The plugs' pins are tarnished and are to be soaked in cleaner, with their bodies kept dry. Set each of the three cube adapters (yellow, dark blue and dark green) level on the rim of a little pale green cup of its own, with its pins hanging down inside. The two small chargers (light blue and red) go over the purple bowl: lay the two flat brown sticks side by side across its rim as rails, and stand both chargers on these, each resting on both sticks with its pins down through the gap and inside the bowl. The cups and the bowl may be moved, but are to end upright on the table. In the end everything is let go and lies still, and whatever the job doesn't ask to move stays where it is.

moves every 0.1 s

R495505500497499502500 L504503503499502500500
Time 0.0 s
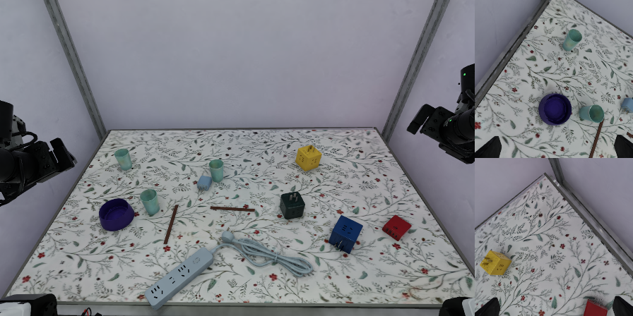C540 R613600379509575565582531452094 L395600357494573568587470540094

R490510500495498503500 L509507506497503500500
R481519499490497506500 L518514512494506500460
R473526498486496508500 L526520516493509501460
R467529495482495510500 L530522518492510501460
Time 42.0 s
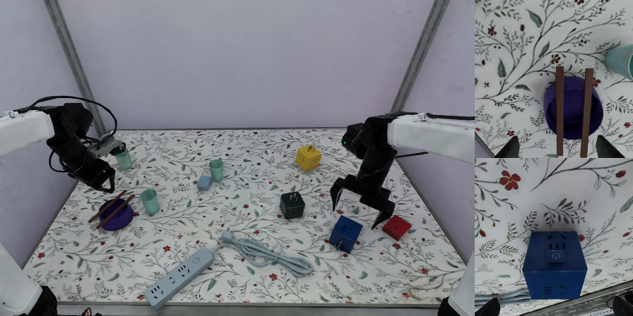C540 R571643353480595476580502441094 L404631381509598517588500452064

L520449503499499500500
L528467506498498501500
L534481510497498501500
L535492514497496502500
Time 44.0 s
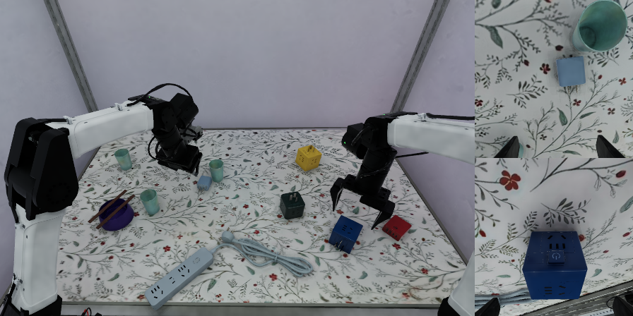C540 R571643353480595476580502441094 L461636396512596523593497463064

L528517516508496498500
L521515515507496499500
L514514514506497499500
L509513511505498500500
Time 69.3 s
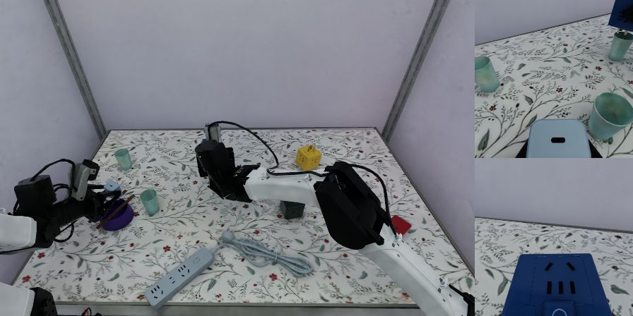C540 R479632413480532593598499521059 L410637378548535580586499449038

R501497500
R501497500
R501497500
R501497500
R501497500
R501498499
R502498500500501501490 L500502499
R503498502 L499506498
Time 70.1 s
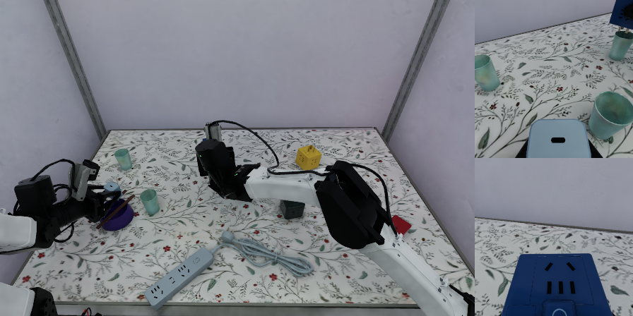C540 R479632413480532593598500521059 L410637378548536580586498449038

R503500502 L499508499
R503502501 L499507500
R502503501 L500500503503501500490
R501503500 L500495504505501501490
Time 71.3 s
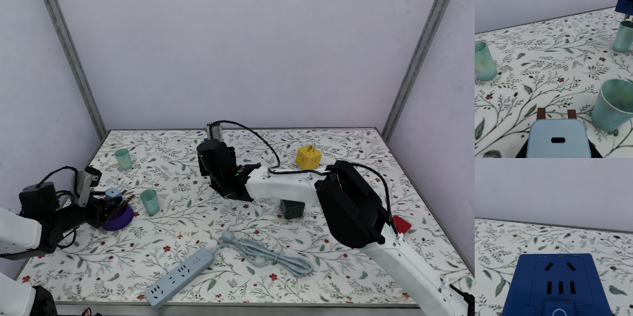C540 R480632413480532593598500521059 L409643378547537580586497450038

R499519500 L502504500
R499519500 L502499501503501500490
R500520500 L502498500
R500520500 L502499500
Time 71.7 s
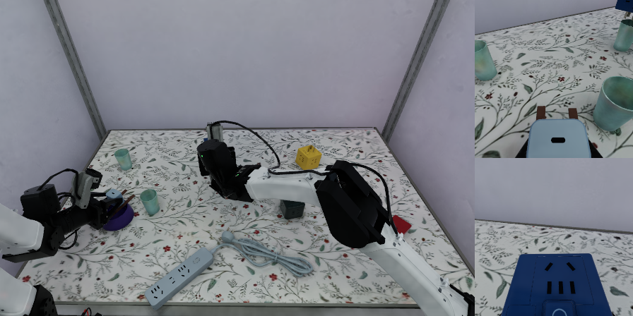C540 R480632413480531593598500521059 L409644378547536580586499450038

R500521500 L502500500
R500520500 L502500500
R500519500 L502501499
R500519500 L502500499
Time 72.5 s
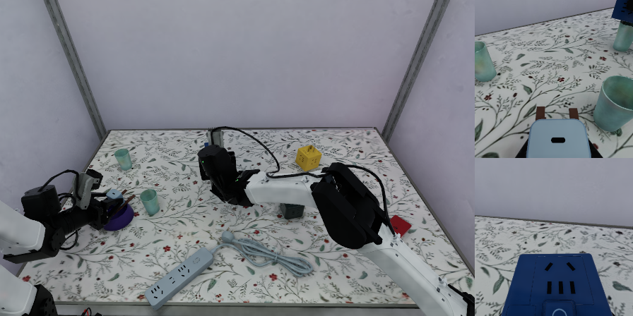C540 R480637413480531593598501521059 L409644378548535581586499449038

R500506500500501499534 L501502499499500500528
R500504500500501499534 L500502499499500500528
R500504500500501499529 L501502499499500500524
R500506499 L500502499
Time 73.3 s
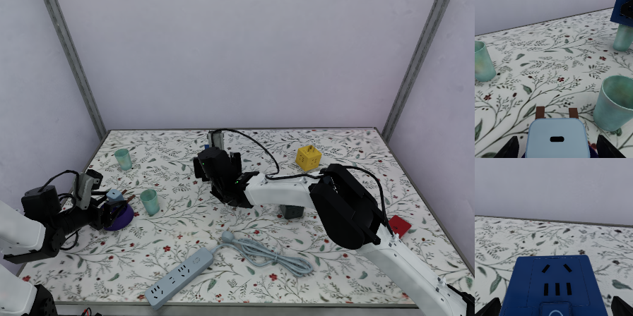C540 R481638414481531593598501519092 L409644378548535580586499449065

R503481477 L491484484
R507471468 L488478479
R508453464 L490477477498502500500
R508433466502499504500 L493482476496504500500
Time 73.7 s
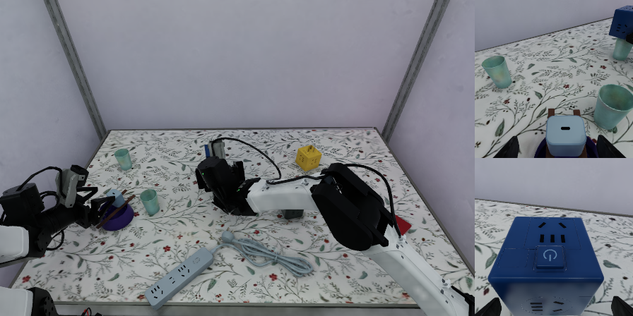C540 R483640406483535592598496520092 L405635373546531583587503451065

R517427481501499503500 L505485483495507499529
R528436495499499500500 L512483492496509498529
R538454507496498496500 L523478506499510498519
R544469516493497493500 L529475515501511498500
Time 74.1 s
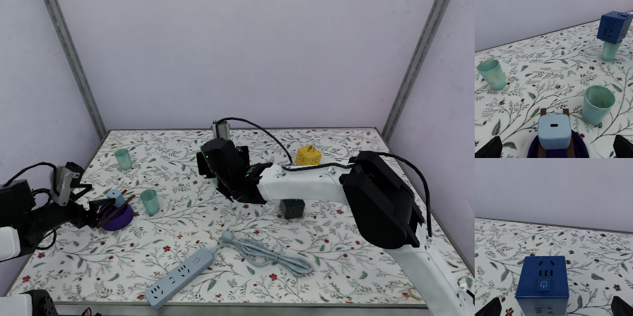C540 R488623403482534592598499520092 L408630371552532579584501445093

R547480520491496491500 L536475519503511497500
R545483519491494490500 L535476523503509496500
R542485514491492491500 L533476524504507496500
R540484511491491492500 L533472526506505496500
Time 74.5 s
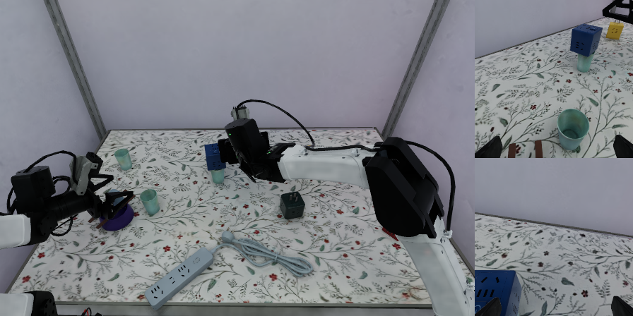C540 R502621412485542589598493520092 L421627375564530571575498434093

R541485509491491493500 L533468526508504496500
R542486508491491493500 L534468525509503495500
R544489505491491494500 L534469523509503494500
R543491503491491495500 L535469522508503494500
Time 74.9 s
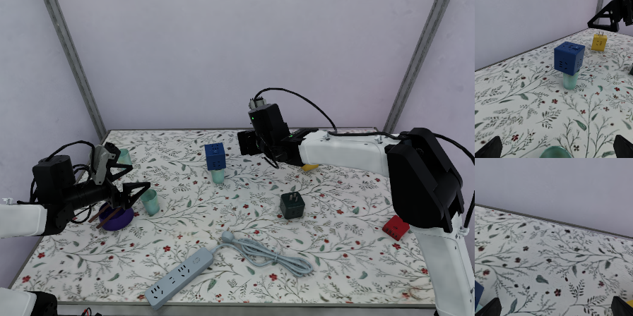C540 R516621418485551585597489524092 L433623379571525566569498427093

R543493500490491495500 L536467520508503493500
R543493499491490496500 L538466519508503492500
R543495496491490497500 L539467516508503492500
R543497493491490498500 L539469514507503491500
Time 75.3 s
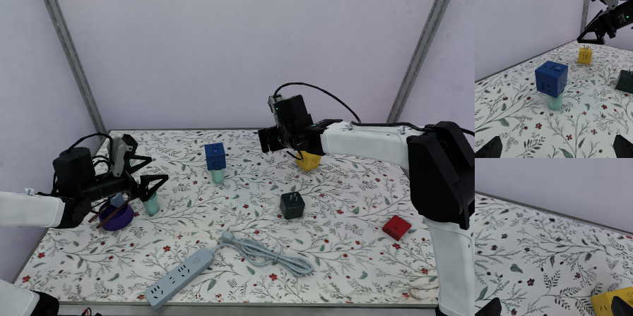C540 R530623421484559579595488528092 L446618382577519561562496422093

R542497491491490499500 L539469511507503491500
R540498490491490500500 L539468509507503490500
R539500487491490500500 L540468507507504490500
R539502485492490501500 L540468506507504490500
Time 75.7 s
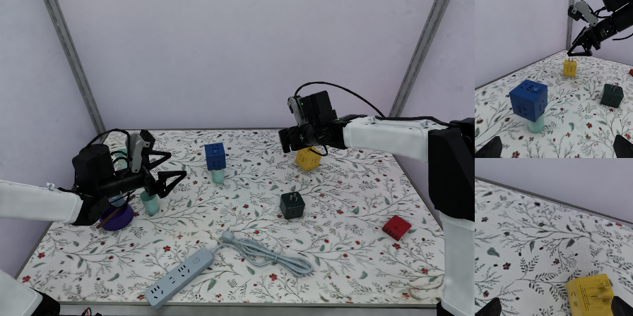C540 R544627421482566573594490532092 L459614381583512554555494417093

R538506482492490502500 L540468504506504489500
R537507481492490503500 L540468502506503489500
R534509481493490503500 L541469501505503489500
R531510481494490504500 L541469501505503489500
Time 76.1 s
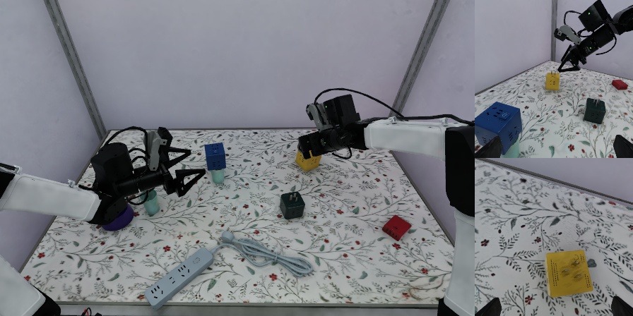C540 R558634418480573566593494535092 L473611379588505546547492412093

R524513484495490504500 L539471505504502489500
R516512488497491505500 L535473507503500490500
R508507494499491505500 L528476509503499492500
R499504499501492505500 L523478512503498493500
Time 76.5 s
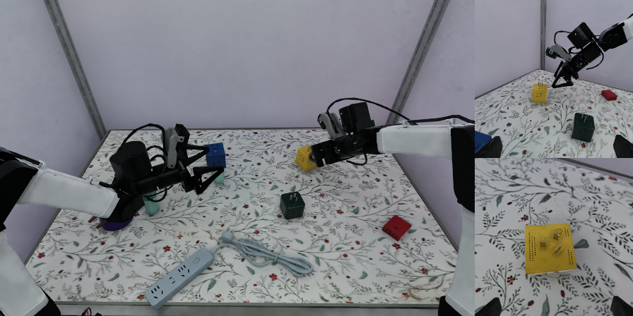C540 R566640416476576560592499538092 L484608378591499542542490410093

R494504503502493504500 L518480514503497494500
R492508505502494503500 L515483515503496495500
R493511504501495502500 L513485513502496496500
R494510504500495502500 L511484511502496496500
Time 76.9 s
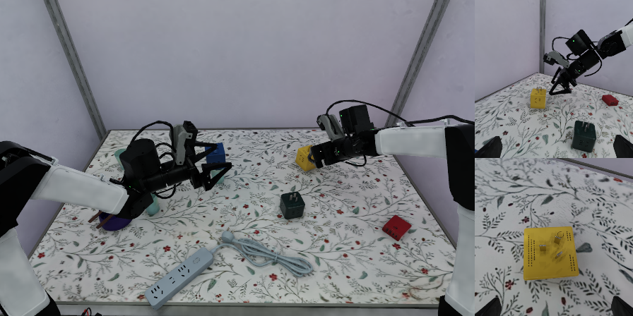C540 R565643417474576560592500540092 L488607380591498542542490410093

R494505504501496502500 L510484511502497496500
R493502505502496502500 L509485512502497497500
R492500507502496502500 L509487512502497497500
R492499508502496502500 L509488511502497497500
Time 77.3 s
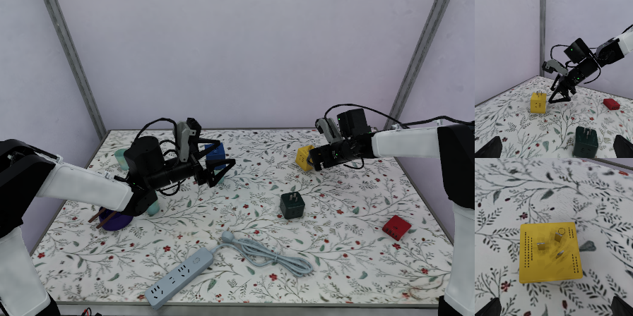C540 R565646418474576559592500540092 L490605381591496542542491409093

R492496507502496502500 L507490509501497498500
R493492505503496502500 L505490508501497498500
R493490503503496502500 L503489508501497498500
R493489503503496502500 L503489508501497498500
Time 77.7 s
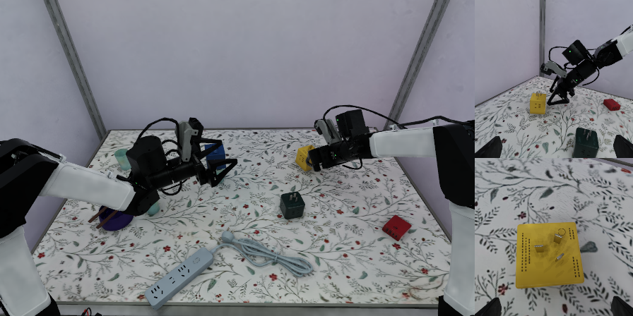C540 R565648419474577559592500540092 L491605381591496542541491409093

R493490503503496502500 L503489508501497498500
R493489503503496502500 L503490508501497498500
R494490503503496502500 L502492506501497498500
R495492502503497502500 L501498504
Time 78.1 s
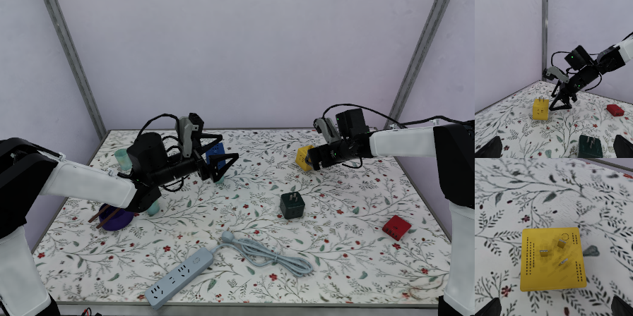C540 R564646420472576559591501542092 L492602383590494544543492410093

R497494501 L500501502
R499496500
R500497499
R501498499
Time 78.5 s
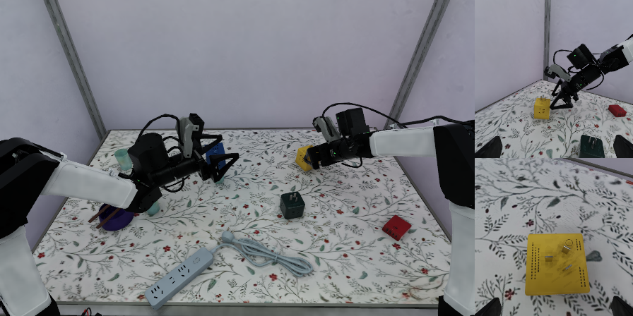C540 R563645420470574560590501544092 L492603384589494545544491411093

R501499499
R501499499
R501499499
R501499498
R501499499
R501499499
R501499499
R501499498
R501499499
R501499499
hold
R501501498
R501502498
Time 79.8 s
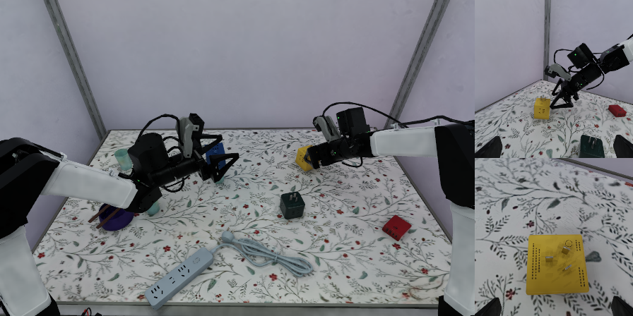C540 R563645420470574560590501544092 L492603384589494545544491411093

R501502499
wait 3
R499504504
R498508507499499500500
R495514513499498500500
R493520519
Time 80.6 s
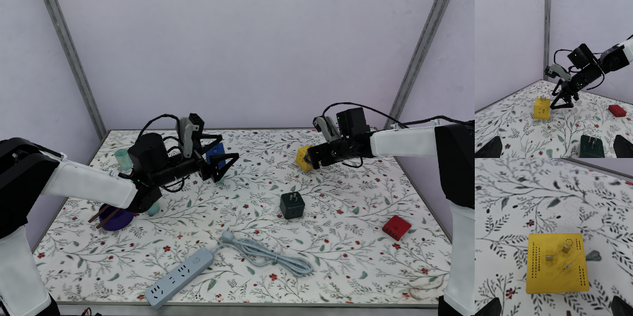C540 R563645421470574560590501544092 L492603384589494545544491411093

R491527525
R489533525
R490530520
R490523517
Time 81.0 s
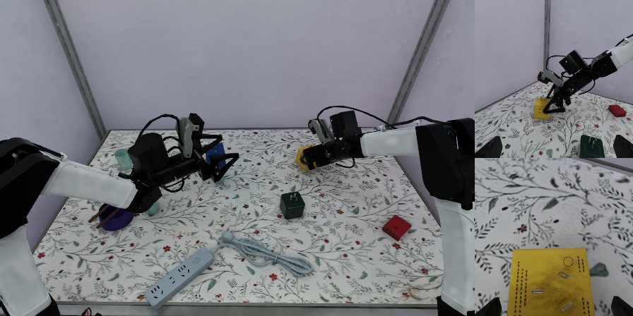C540 R561652426470575559590501544092 L492603384589494545544491411093

R492515512
R493509511
R494509508
R495510507
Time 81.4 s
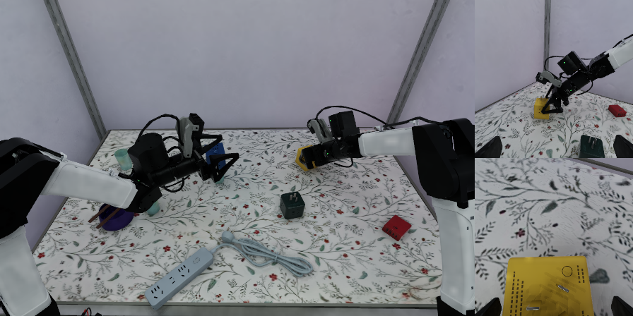C540 R561652428470574560590501544092 L492603384589494545544491411093

R495511506
R495512505
R496511504
R497508501
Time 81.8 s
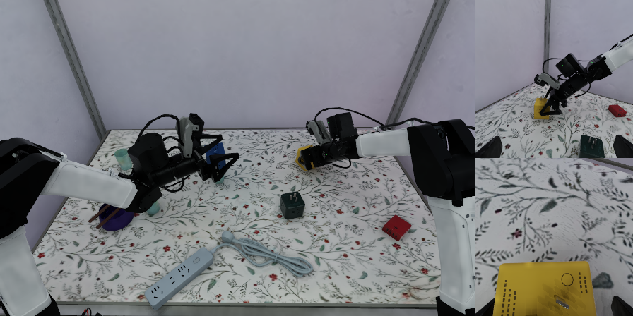C540 R561655429470575559590501544092 L492603384589494545544491411093

R498502501500498500460
R498497501501498501460
R498497501501498501465
R499499500501499500484
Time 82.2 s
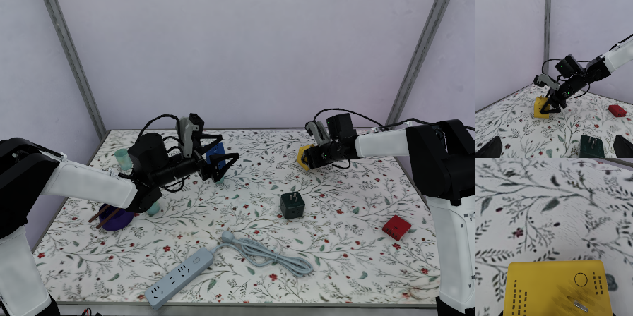C540 R560656429469575559589502545060 L492603384589494545544491411093

R500498500501500500484
R500498500501500500484
R500489500
R500480500
R496462499500501504490
R491444498500502507490
R483435495501504515490
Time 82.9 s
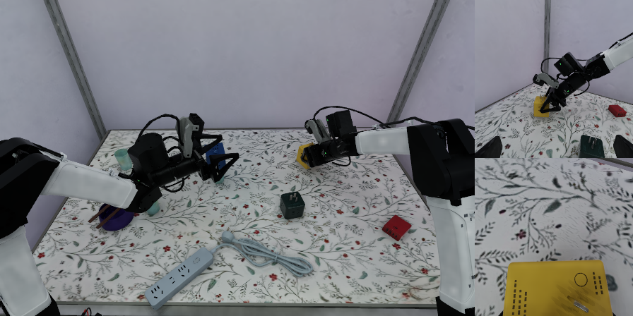C540 R559653429468576557589504545060 L492603384589494545544491411093

R476431491501505522490
R470436487500506527490
R467445484498506529490
R468456482496505530490
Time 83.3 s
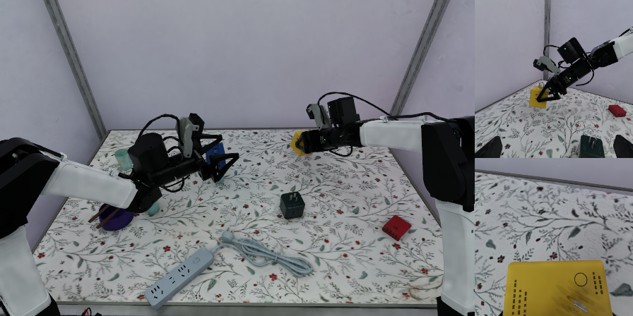C540 R551638427456567559589523541060 L492603384589494545544491411093

R469462480495505531490
R470462479494504531490
R470458479495504532490
R470453478495502532490
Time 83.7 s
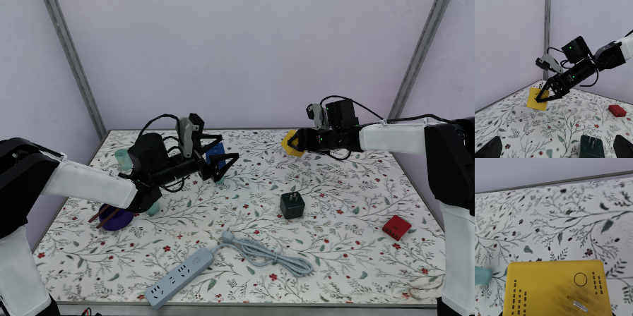C540 R543635422442559556581548534060 L492603384589494545544491411093

R470450476495501532490
R471449475494500532490
R472450473493499531490
R473452471491498530490
